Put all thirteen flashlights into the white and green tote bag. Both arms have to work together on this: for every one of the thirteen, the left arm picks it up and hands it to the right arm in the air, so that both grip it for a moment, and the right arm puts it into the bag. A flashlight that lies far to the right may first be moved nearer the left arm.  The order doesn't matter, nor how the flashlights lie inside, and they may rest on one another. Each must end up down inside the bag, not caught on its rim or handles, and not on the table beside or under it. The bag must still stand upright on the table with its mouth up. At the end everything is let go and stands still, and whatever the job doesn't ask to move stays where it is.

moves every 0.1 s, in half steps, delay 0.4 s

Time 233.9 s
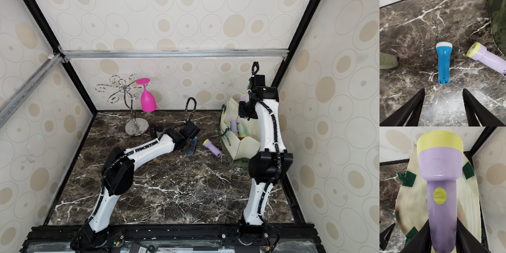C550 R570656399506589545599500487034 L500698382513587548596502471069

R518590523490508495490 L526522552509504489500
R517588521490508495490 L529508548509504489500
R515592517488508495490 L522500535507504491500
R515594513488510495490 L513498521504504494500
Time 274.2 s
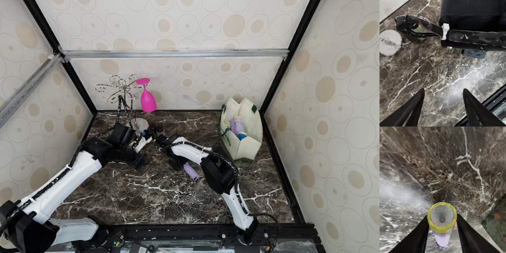C550 R496710362524595519573469561057 L450671349529588538578501438070

R508486495
R504446498
R502402500
R500368504
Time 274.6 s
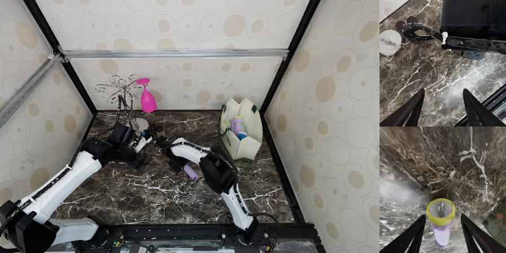C550 R497713361527595517572468561065 L450671349529588538578501438070

R506390500
R514424493
R517456487
R511464491
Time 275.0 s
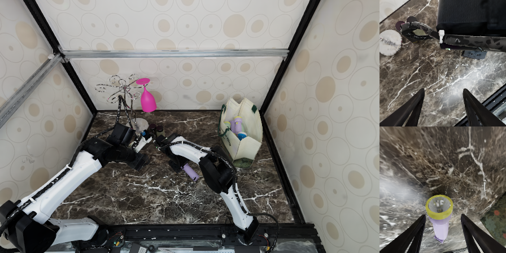C550 R497708361528595516572468561065 L450671349529588538578501438070

R506464498
R504464500
R500466502504500504500
R498470504504500506500
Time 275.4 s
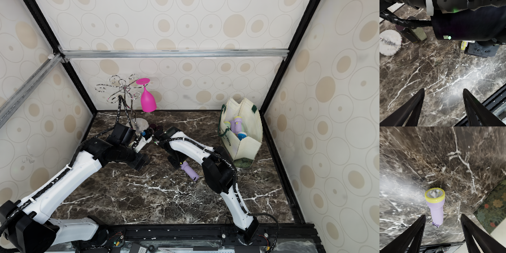C550 R497701361530594515572468562065 L450671349529588538578501438070

R498480504
R500494500
hold
R500506500
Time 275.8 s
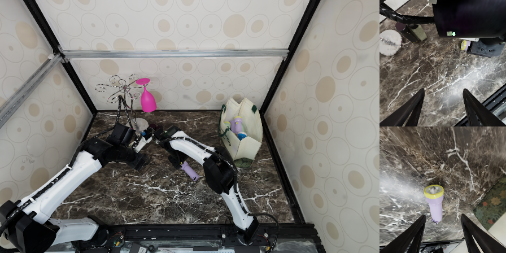C550 R498698360529594515572468562065 L450671349529588538578501438070

R500506500
R500506500
R498506500
R500506500
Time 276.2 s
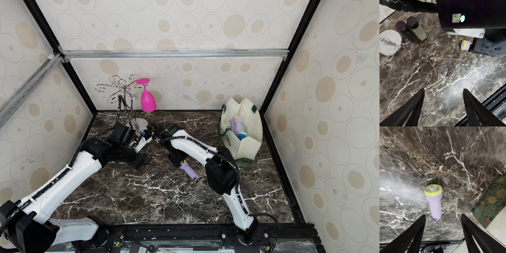C550 R498696360528595516572468561065 L450671349529588538578501438070

R500506500
R500506500
R498506500
R498506500
R498506500
R500506500
R500506500
R500504500
R500504500
R506486502503504510500 L518508503494488498492
R514468503506510522500 L536516503488476495492
R520444505508516534500 L551524507481464491500
R521418511513520543500 L557524512479456489500
R515408513515520549500 L555516518481448489500
R513416509511520549500 L556512520483446489500
R510426505507520548500 L556514520483444491500
R510430505505520548500 L553518518481444491500
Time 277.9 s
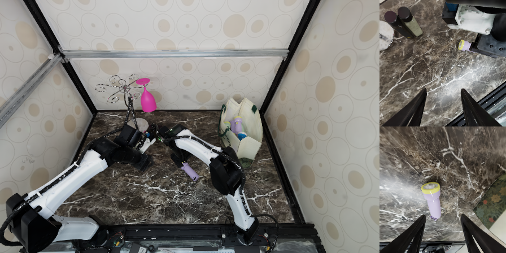C550 R501694360523596516577473558065 L456674347528590533583495445063

R508428505505520550500 L553520516481444493500
R508424505505520550500 L551522514481444493500
R508422505506520552500 L551524511482444495500
R508422505504520552500 L549526509480444497500
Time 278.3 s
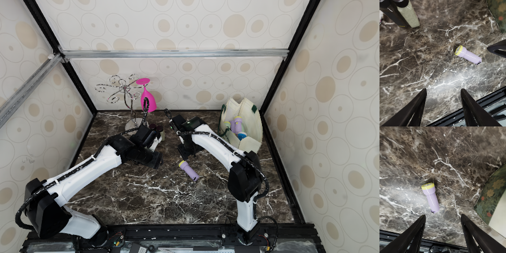C550 R506682362504598520587487548065 L465677349525592530593486465063

R508422503502518552500 L547526507480444499500
R506420504502518552500 L545528507480444499500
R504418502500516552500 L542530503480442501500
R504412502502516554500 L542530503480442503500
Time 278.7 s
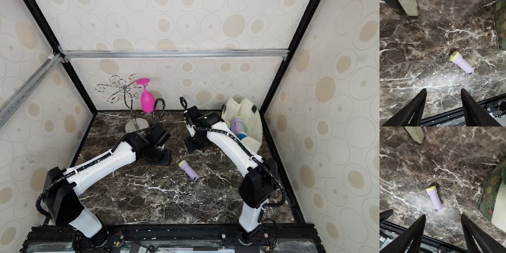C550 R510672363486596523593505538065 L475681350523594526597479490063

R504408504502514554500 L542532503480444505500
R504400504502514554500 L540534501480444505500
R502400502502512552500 L534534500480446507500
R500410496501510548500 L526532496482450507500
